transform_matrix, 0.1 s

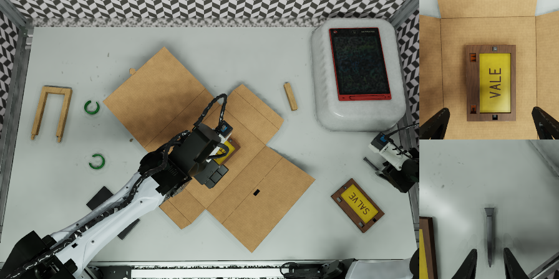R 277 -474 29, 17 15 -97, 68 -73 0, 30. L 309 4 81, 32 -32 -89, -71 -71 0, 91. Camera 155 7 851, 25 -1 -97, -1 -100 1
right matrix: 0.714 0.679 0.171 0.277 0.662 -0.734 0.155 -0.474 0.231 0.003 -0.973 0.029; gripper: 0.030
left matrix: 0.630 -0.708 0.320 0.309 -0.632 -0.706 -0.318 0.004 0.451 -0.002 -0.893 0.081; gripper: 0.091

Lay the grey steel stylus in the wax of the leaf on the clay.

right matrix: 0.705 0.686 0.180 0.280 0.665 -0.728 0.167 -0.470 0.245 0.002 -0.969 0.020; gripper: 0.029
left matrix: 0.630 -0.708 0.321 0.309 -0.632 -0.707 -0.319 0.004 0.452 -0.002 -0.892 0.081; gripper: 0.092
